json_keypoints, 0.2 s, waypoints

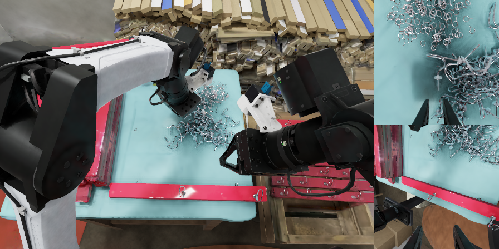R 196 -78 177, 12 51 -85, 13 -86 -50, 41. L 388 21 45, 12 -13 -98, -73 -68 0, 19. Camera 56 5 569, 48 1 -88, 1 -100 0
{"right": {"points": [181.2, -139.5, 279.1, 192.1, -52.1, 192.1, 199.8, -104.2, 161.9]}, "left": {"points": [373.1, 36.0, 163.3, 373.6, 7.2, 45.2, 402.3, 34.1, 45.3]}}

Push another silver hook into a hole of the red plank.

{"right": {"points": [181.2, -139.5, 279.1, 192.0, -51.7, 192.3, 199.9, -104.6, 161.7]}, "left": {"points": [371.1, 37.0, 164.4, 371.5, 8.1, 46.2, 400.4, 35.3, 46.3]}}
